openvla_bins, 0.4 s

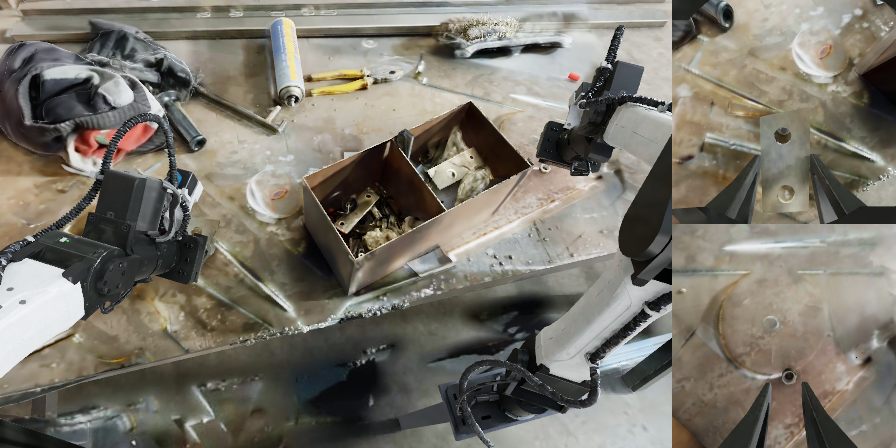R 410 -129 816, 11 3 99, 95 29 -11, 31. L -227 35 665, 11 -3 99, 96 26 -10, 52. Camera 700, 4 -45 -89

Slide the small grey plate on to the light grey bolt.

128 128 128 128 128 128 85 128 128 128 128 127 128 112
